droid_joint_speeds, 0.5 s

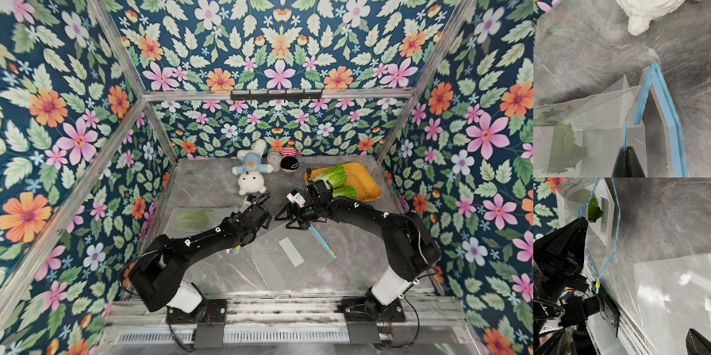R joints 29 97 60 -17 -51 41, 274 -4 139, -7 85 -52, 7 -52 -85, 85. L joints -43 85 48 -27 -43 -15, 310 178 113, 69 31 -65, -9 -86 -50, 1. Camera -124 52 890, 64 1 -77, 0 -100 -1

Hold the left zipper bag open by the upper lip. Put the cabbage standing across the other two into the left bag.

[0.00, 0.00, 0.00, 0.00, 0.00, 0.00, 0.12, -0.03, 0.07, 0.00, 0.02, -0.04, -0.04, 1.00]
